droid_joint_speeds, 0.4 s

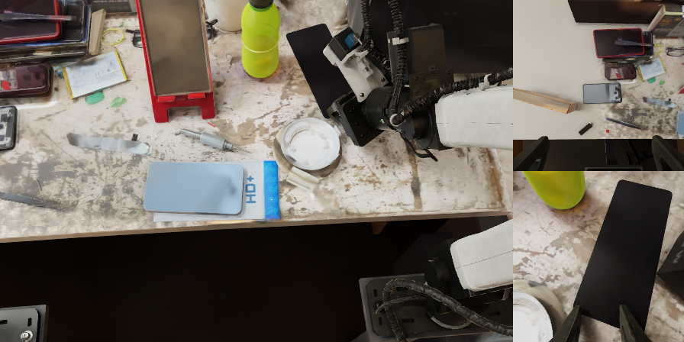R joints 8 83 24 6 -17 -20, 299 -220 18, 53 37 -76, 55 -83 -2, 36. L joints 12 78 99 -84 5 12, 279 351 309, 46 0 -89, -2 -100 -1, 94. Camera -106 -56 702, 41 -3 -91, -8 -100 0

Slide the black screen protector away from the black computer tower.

[0.00, 0.09, -0.03, 0.12, 0.00, 0.02, 0.62, 0.00, 0.00, 0.00, 0.00, 0.00, 0.00, 0.00]
